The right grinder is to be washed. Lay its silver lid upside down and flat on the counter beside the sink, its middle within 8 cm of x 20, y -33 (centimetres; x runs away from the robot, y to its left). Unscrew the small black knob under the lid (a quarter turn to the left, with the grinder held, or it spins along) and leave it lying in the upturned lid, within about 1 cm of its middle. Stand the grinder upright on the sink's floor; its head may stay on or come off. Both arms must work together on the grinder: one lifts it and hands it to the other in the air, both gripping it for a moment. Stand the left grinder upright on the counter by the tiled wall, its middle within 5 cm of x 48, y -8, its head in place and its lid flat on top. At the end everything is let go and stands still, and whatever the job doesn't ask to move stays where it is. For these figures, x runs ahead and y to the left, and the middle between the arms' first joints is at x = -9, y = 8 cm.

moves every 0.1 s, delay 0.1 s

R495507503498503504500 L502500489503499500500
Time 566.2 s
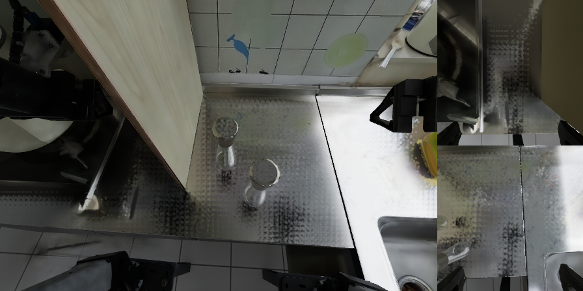C560 R571562298504587548600500492094 L435566309504588546600499494093

R490515506496505507500 L504500479506498501500
R483523508493508512500 L508499466510497501500
R478528510491511515500 L510494460514496501500
R480523508492511514500 L509494466513496500500
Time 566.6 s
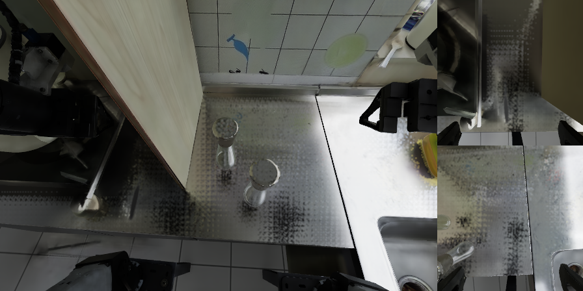C560 R568566299500590544599505488094 L436568302502586550600500496093

R478521505493512515500 L510500470512497499500
R476519503493512516500 L511508472511497499500
R477516501493511515500 L511510476509498499500
R475516499492511516500 L512513478510499497500
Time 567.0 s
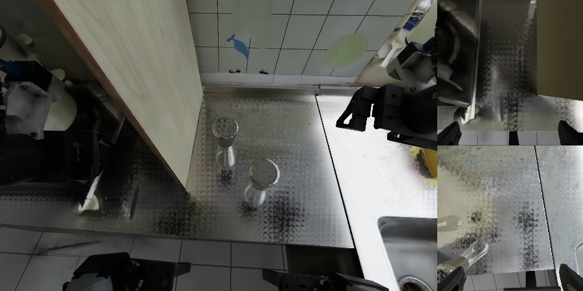C560 R562574301493593536596516477094 L441570289502579561600500496093

R474516497491512517500 L512515480512500496500
R475514496492511515500 L512516483510501496500
R473512494491511516500 L515517486511503495500
R472511492490512518500 L517519490511504494500
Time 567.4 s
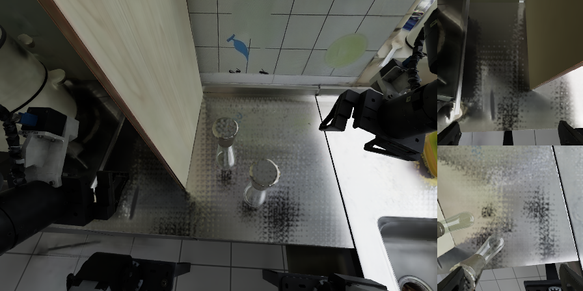C560 R556578300484594530590527466094 L446577281507573568600498491093

R476509492491510516500 L513517494509502495500
R474509490489511517500 L515516497509503493500
R471508488488512519500 L518516501510503492500
R476506489490509515500 L513512502508501493500
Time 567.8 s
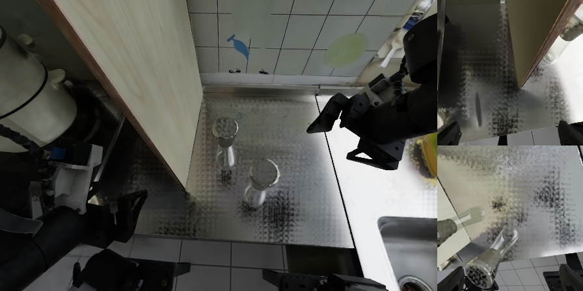C560 R550581299473593525582536455094 L453586277518568571598495480093

R475504487489510516500 L518510504508503492500
R473502485488511518500 L520509508508501491500
R478501486490509515500 L517507506507502492500
R477499485489510516500 L523506505506503492500
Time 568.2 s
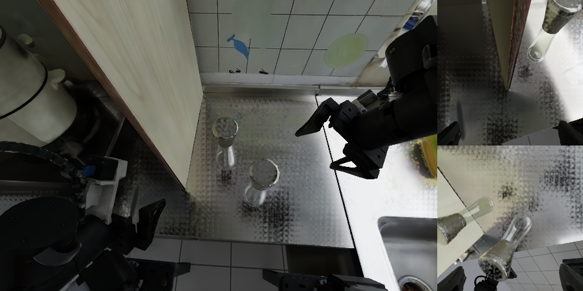C560 R544584296462591519571542444094 L460593276529565570595491468093

R476496484489511517500 L526503507507502491500
R479496485490509515500 L525504505506504492500
R479495484490509516500 L528504503506503492500
R478493484489510517500 L530502504507502491500
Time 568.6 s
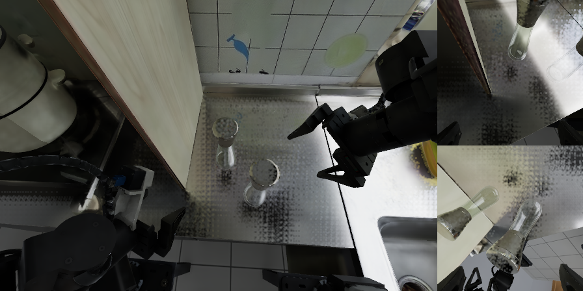C560 R539585294452587515560545433094 L469598276538561569591488460093

R480493485490509515500 L531501502506504492500
R480492486490509516500 L532502502506502493500
R480491486489509517500 L535500501507501493500
R481492486490508516500 L535500498506502493500
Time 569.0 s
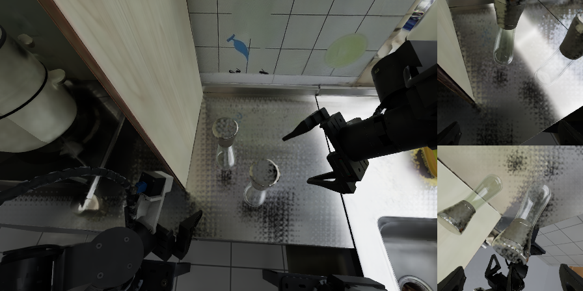C560 R534585292443581513547545424094 L479601275546557568587487452093

R482491487490509517500 L536500497507501493500
R482490488489510518500 L536498498508499491500
R485490489490509516500 L532497498508499492500
R485490490489510518500 L534498497508498491500
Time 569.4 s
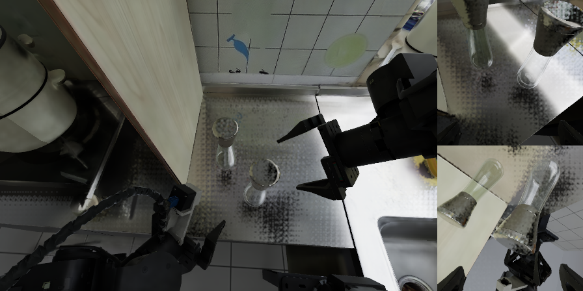C560 R530584289433574511535543417094 L490605271552553567582489445093

R485490491488512520500 L536497496510497490500
R488490492490509516500 L527496498508496491500
R488489494490510517500 L526497498508495491500
R488488496489511519500 L526496500509493490500
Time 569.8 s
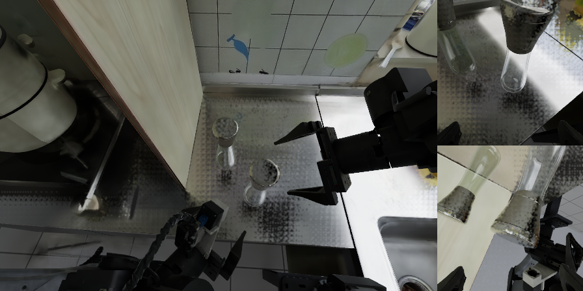C560 R527584288425565511521539410094 L500609269554548569581492442093

R489491495486512522500 L528500500511492490500
R490490496485513524500 L527507499512491492500
R492491498485513524500 L521507504513488491500
R493491499486513525500 L518505507514487490500
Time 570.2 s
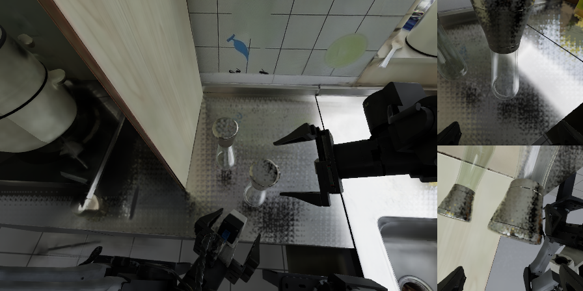C560 R525585287416553513504529404094 L508615267551541576583499444093

R495492501487512524500 L513504511513486489500
R497492501488510522500 L508503512512486490500
R498492501490509519500 L504501511510488491500
R498491500493506515500 L502495508508491493500
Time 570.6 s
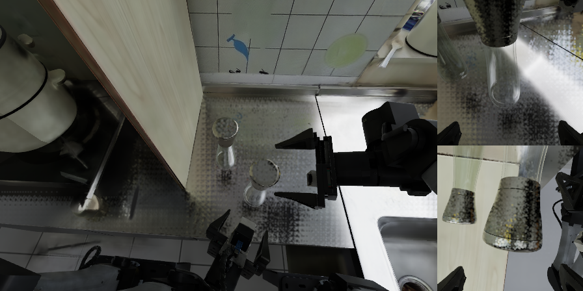C560 R525586288409538517488516402094 L513621270544530585588502453093

R498492500494505513500 L501495507507492494500
R499491500495504512500 L500497507506493496500
R500493499495504512500 L500502507506493498500
R500494498494504512500 L500502506506493499500
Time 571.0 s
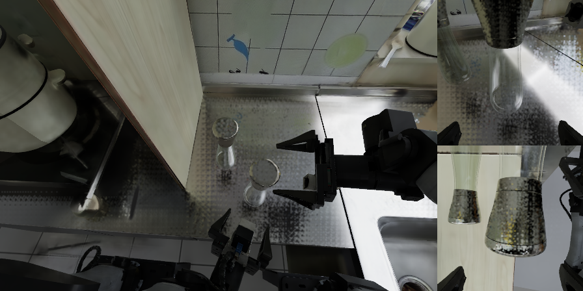C560 R525587289407531520482509402094 L513622271540524588591500459093

R500495498494504512500 L500501506506493499500
R500495498494504511500 L501501506505493498500
R500494498495503510500 L501499505504494498500
R499492498497502508500 L501497505504495499500
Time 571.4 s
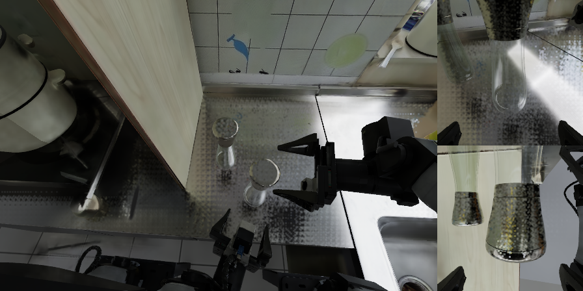C560 R526588289406526523477504403094 L513624272537520591593502462093

R498491498498501507500 L500496504503496499500
R498492497498501506500 L500496504502497499500
R498492496498500505500 L499497504502497500500
R498492496498500505500 L499497504502497501500
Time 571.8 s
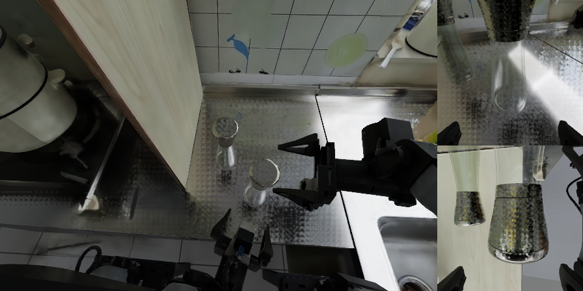C560 R526588289406524524476503403094 L514624272536519591593501463093

R499493496498500504500 L499498503502497501500
R499494497498500503500 L499499502
R500496498 L498501501
R500497499 L498502501
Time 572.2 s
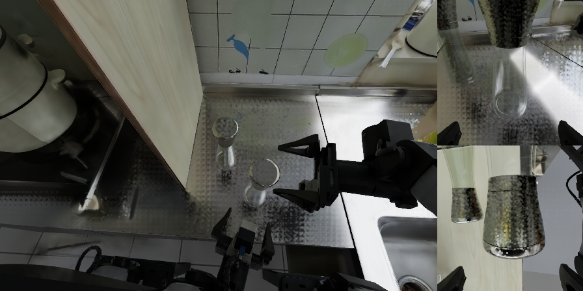C560 R525587288405521523476499403094 L514623273534517593594500466093

L499502500
hold
R501499502
R501499502
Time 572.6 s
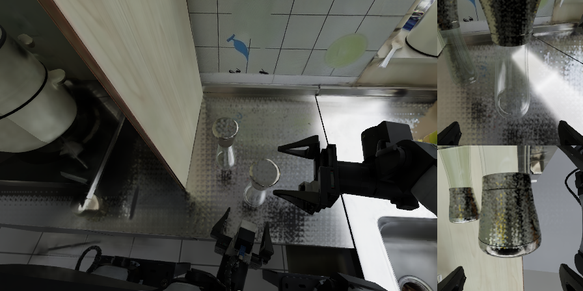C560 R525587288405520523476498403094 L513623273533517593594502466093

hold
hold
hold
hold
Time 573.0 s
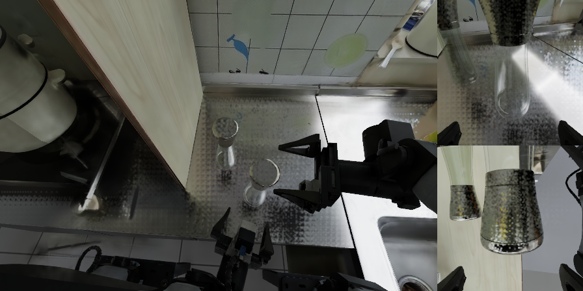C560 R525586288405520523476500403094 L513623273533517593594503466093

R491509502500494499500
R483518504500488499500
R481523504500488499500
R484523503501491499500
R491516501503495499500
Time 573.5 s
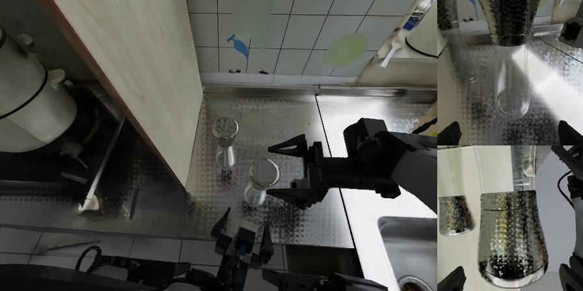C560 R521590289403520514485497401094 L513623273533517593594503466093

R493515500502497499500
R495514499
R496512497
R497510497497499500495
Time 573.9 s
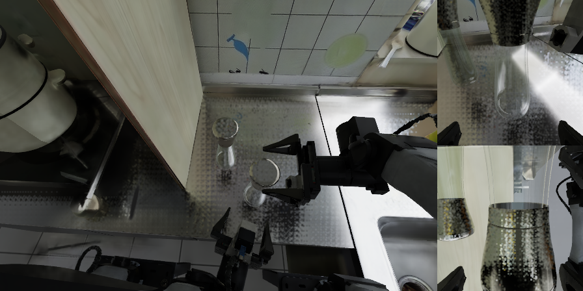C560 R520592290403520512488502401094 L513623273533517593594502466093

R497509496496499500495
R497509496496499500495
R497508496496499500495
R497507496497499500495
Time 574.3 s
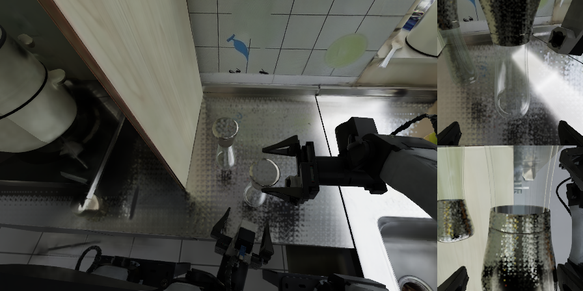C560 R520593290403520512488502401087 L513623273533517593594502466093

R498505498498500499495
R499502499499500499495
R500501500500500499495
R501499500500500499495
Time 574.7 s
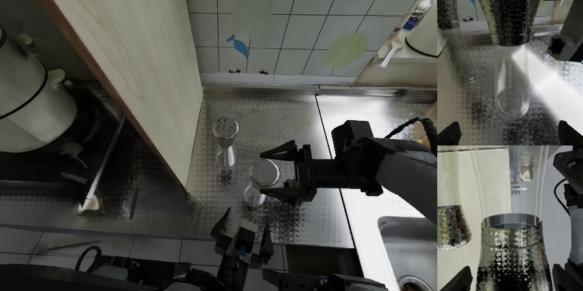C560 R519595290403520511489499401080 L513623273533517593594502466093

R501499500501500499495
R501500500500500499495
R501499500501500499495
R500499500501500499495
